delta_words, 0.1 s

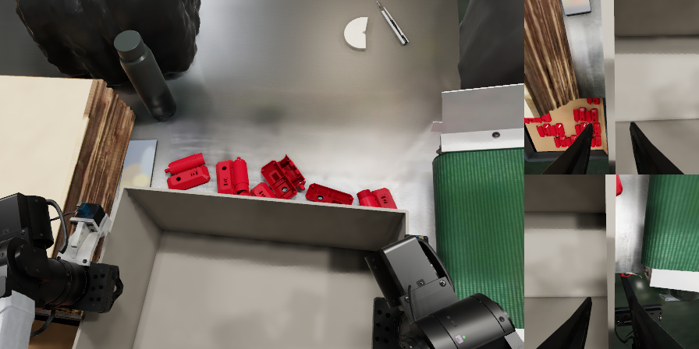R 132 658 83, 3 98 18, 99 0 -13, 52. L -320 663 147, 4 99 15, 99 -2 -14, 51. Camera 849, -9 89 45, 99 10 0

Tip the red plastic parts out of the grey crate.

R left 1 up 81 near 10 tipaway 11 tipright 2 open 15 L left 1 up 84 near 10 tipaway 13 tipright 1 open 15
